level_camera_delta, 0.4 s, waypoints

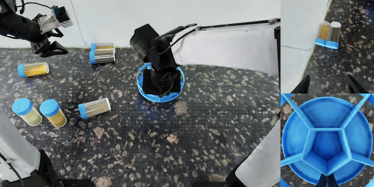R 58 489 366, 4 95 30, 100 -1 -8, 2. L -260 413 507, 46 77 45, 33 32 -89, 65. Camera 547, -1 81 59, 100 1 0

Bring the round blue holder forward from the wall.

R472504460503510500498 L509519525509522496499
